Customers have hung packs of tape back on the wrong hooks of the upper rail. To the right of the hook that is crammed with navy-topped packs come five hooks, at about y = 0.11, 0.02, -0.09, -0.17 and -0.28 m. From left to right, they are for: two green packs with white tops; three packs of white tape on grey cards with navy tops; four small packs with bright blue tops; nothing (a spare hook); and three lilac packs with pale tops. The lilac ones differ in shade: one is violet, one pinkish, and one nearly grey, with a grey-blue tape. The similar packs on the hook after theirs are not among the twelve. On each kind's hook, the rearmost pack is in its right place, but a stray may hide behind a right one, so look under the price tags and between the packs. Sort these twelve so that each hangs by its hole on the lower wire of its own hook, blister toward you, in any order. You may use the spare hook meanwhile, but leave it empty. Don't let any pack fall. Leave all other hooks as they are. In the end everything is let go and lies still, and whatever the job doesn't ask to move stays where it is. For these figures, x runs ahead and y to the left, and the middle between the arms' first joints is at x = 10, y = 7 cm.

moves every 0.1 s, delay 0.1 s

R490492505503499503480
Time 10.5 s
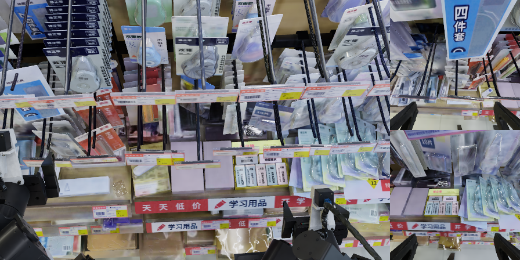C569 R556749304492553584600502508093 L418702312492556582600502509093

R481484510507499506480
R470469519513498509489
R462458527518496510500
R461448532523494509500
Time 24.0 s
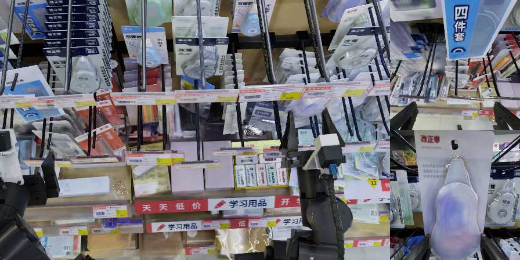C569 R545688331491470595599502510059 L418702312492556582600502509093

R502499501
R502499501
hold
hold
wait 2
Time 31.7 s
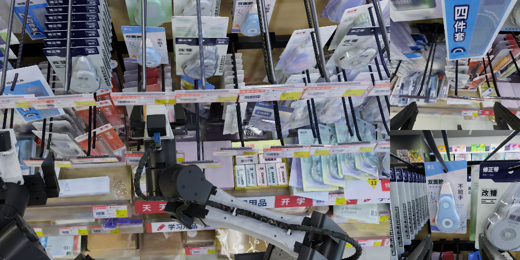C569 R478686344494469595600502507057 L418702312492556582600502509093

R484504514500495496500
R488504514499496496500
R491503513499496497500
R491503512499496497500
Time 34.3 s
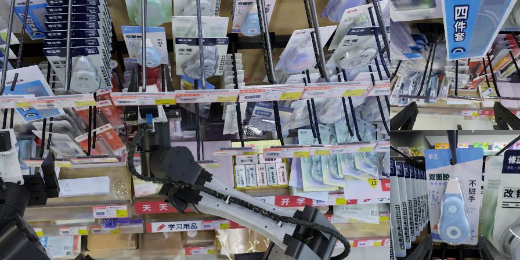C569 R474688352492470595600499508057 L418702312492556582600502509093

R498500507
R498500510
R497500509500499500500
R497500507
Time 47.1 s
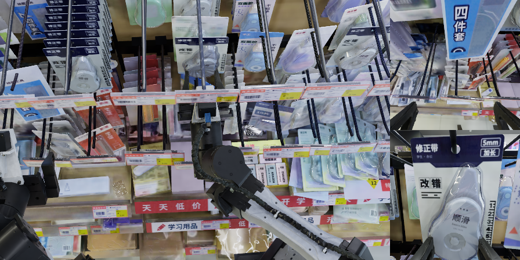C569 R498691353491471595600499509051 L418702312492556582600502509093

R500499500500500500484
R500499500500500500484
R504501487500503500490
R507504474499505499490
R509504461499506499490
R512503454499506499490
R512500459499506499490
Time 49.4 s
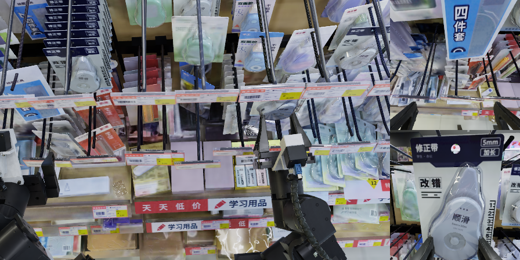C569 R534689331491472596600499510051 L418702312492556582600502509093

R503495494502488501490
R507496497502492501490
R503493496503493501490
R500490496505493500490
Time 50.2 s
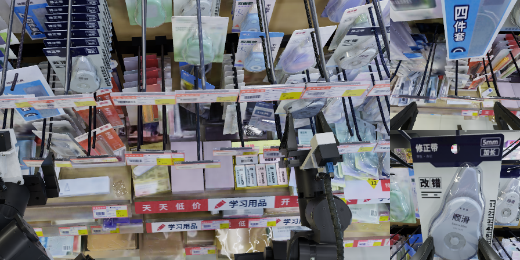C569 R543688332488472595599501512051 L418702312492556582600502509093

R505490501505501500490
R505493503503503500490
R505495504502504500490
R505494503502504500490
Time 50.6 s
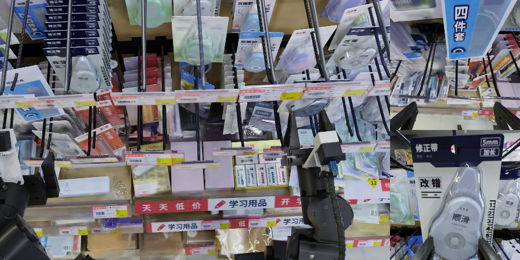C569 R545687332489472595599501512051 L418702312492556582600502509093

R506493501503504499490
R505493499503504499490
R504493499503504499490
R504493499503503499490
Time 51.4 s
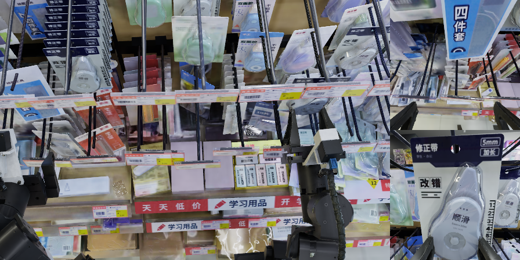C569 R545687333490472595599501511051 L418702312492556582600502509093

R504494499503503499490
R504494499503503499490
R503494499503503499490
R503494499503503499490
R504494499503503499490
R504494499503503499490
R504494499503503499490
R503494499503503499490
R505491500504503499490
R507488501506504499490
R505488503506503499490
R502488503506502499490
R502489504505502499490
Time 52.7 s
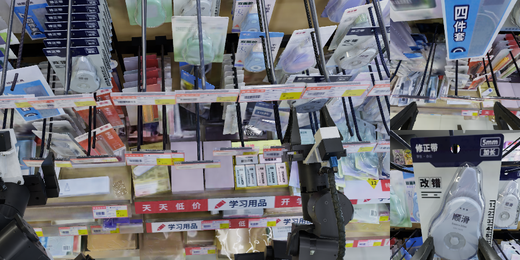C569 R545687334490471595599501511051 L418702312492556582600502509093

R503490505505502499490
R503493506504502499490
R502495506503502499490
R501498503501501499490
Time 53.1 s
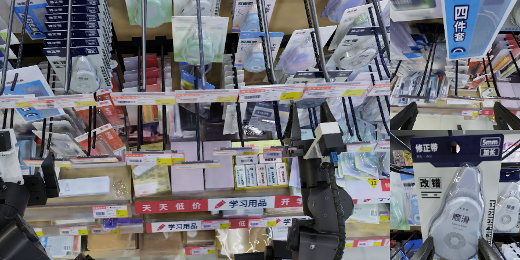C569 R545686336490471595599501511051 L418702312492556582600502509093

R499499501500499500490
hold
R500498499
hold
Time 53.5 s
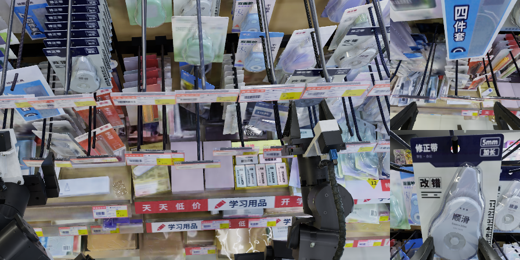C569 R545687337489471595599501512051 L418702312492556582600502509093

R501498500
R501498500
R501498500
R501498500
R501498499
R501498500
R501498500
R501498500
R501498500
R501498500
R502501508502503500490
R504504517503504499490
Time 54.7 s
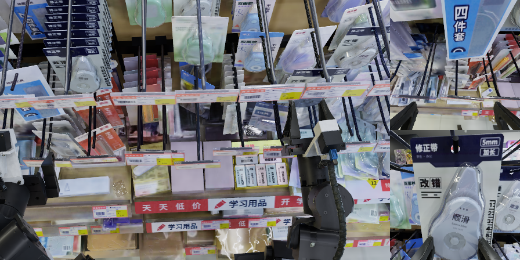C569 R545687337489471595599501512051 L418702312492556582600502509093

R504506527503505499490
R504508532502505499490
R502504527502504499490
R502500518503504499490
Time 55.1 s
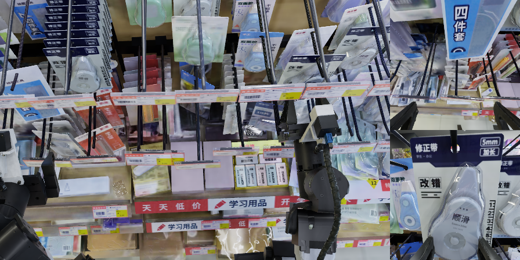C569 R544689345490472595599502511051 L418702312492556582600502509093

R502500509502503499490
R502500504502503499490
R502500501501502498524
R502500500501502498524
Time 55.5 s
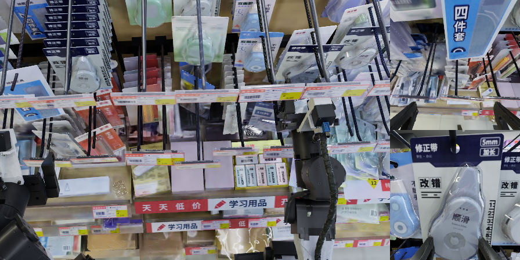C569 R544689349491471595599502510053 L418702312492556582600502509093

R501500500501502499518
hold
hold
hold
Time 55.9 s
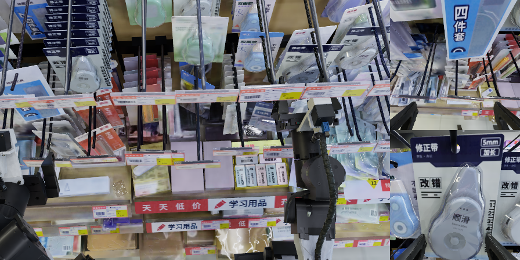C569 R544689349491471595599502510073 L418702312492556582600502509093

R503507490499502499500
R503515480496502500500
R496514472496501499500
R488510468498501499500
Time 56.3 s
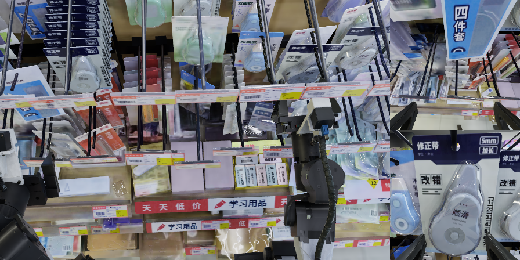C569 R544690346492472595600502509073 L418702312492556582600502509093

R481506476499507499500
R481508486499515499500
R480514498496518500500
R484512501496519500500
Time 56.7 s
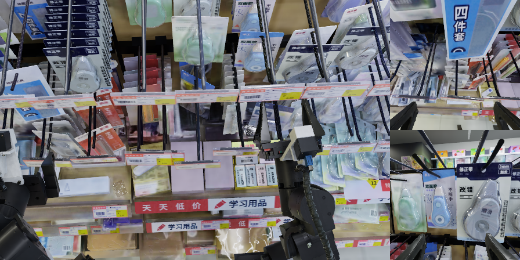C569 R532687335487466593599502515073 L418702312492556582600502509093

R488506502498518501500
R487505501499514501500
R484504499500510502500
R479503498500506502500
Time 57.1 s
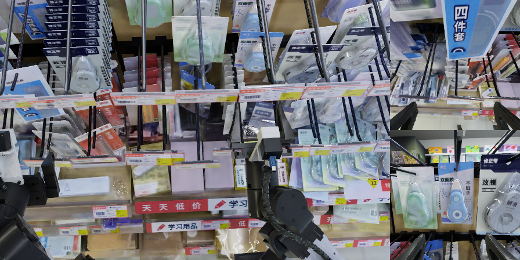C569 R522689335494469595600502506073 L418702312492556582600502509093

R475502498500504502500
R471501502500502501500
R468498505501500501500
R467493507502498501500
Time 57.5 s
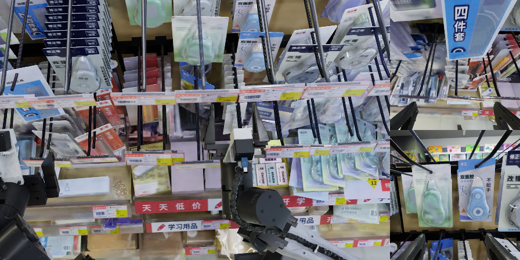C569 R511690335495470595600502506073 L418702312492556582600502509093

R472491516502496501500
R476493525502495501500
R480495529502493500500
R483497522501493500500
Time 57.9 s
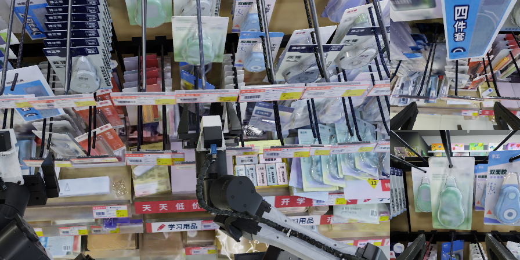C569 R500691342493470595600500507073 L418702312492556582600502509093

R485499521500493499500
R489499520500494499500
R492499522500495499500
R493501520499496499500
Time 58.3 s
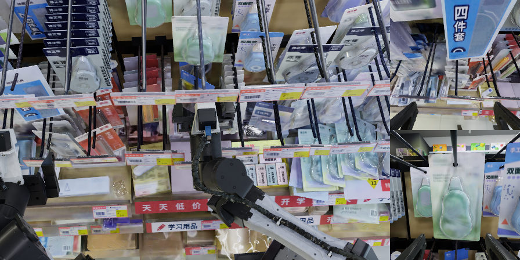C569 R498690349492470595600500509073 L418702312492556582600502509093

R492501515499495499500
R493500512499496499500
R495500511500497499500
R496500511
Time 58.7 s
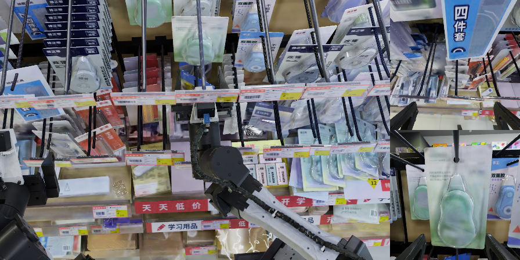C569 R497691354491470595600500509073 L418702312492556582600502509093

R497500511
R497498508
R499497505500499500500
R499499504500500499500
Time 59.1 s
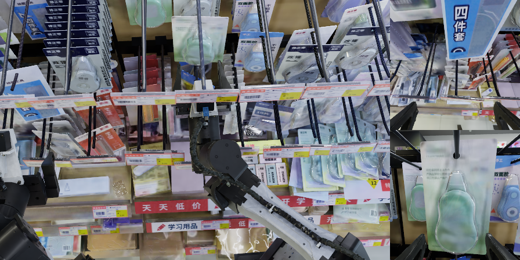C569 R497691356492470595600500509073 L418702312492556582600502509093

R500500504
R500500503
R501499502
R501498502
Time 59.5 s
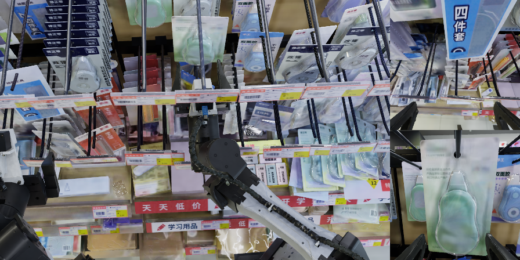C569 R497691357492470595600500509073 L418702312492556582600502509093

R501499502
R500499502
R500499502
R500498502
R500498502
R501498502
R501498501
R501498501
R501498501
R500498506
R500497510
R499497511
R497498511
R497498510500497500500
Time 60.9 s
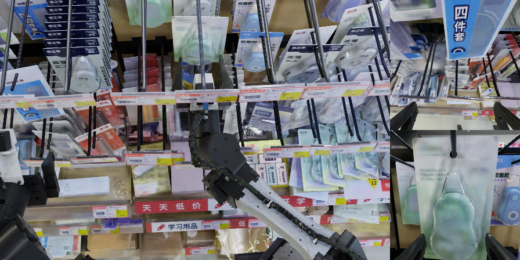C569 R497690359494470595600499507073 L418702312492556582600502509093

R497498509500497500500
R497499507
R496500506
R496502504499498499468
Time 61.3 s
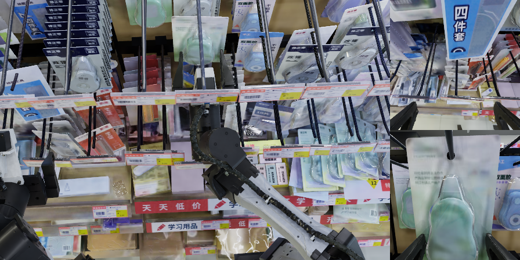C569 R498689362494469595600500507073 L418702312492556582600502509093

R496503502499498499468
R496503502499498499483
R496503502499498499485
R496503502499498499485
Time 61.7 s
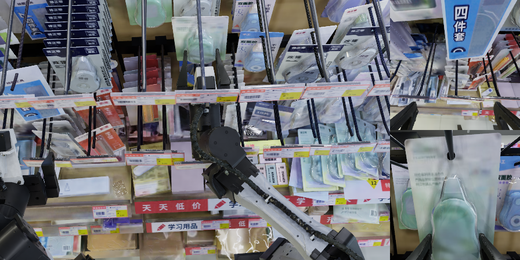C569 R498689362494469595600500507057 L418702312492556582600502509093

R496503502499498499485
R496503502
R496503502
R497503502
R498503502
R498503501
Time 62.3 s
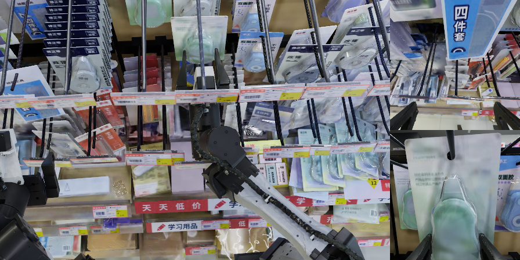C569 R497689362493469595600500508057 L418702312492556582600502509093

R498503501
R498502501
R498503501
R498503501
R498502500
R498503500
R498502500
R498502500
R502506489498502497490
R505510477496504496490
R508509463497505497490
R510507454498506498490
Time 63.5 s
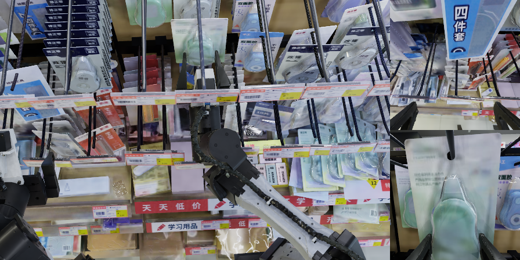C569 R498689357492470595600501508057 L418702312492556582600502509093

R510507467498506498490
R510507468498506497490
R510506465499506498490
R509505459499505498490
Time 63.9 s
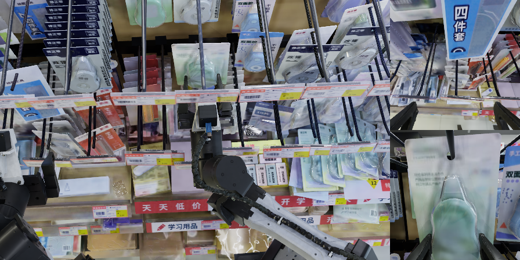C569 R498689347493470595600500508057 L418702312492556582600502509093

R509503459498505498490
R509500465498505498490
R509497468499505498490
R506499472499504498490
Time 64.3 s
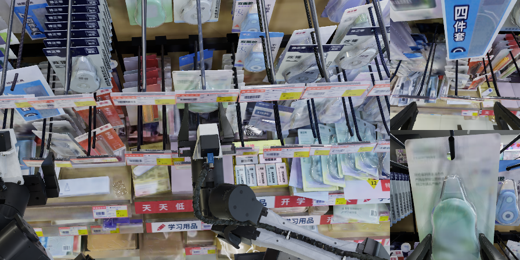C569 R499688334493470595600501508057 L418702312492556582600502509093

R504501474499504498490
R490499481499503499490
R479496488499503502490
R481493494499504504490
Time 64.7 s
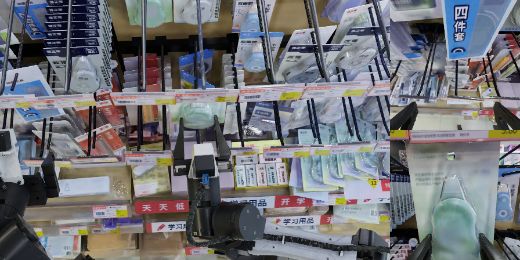C569 R495687326492470595600500509057 L418702312492556582600502509093

R482491496499503504490
R485494497499502504490
R487491497500501505490
R486495497499501503490
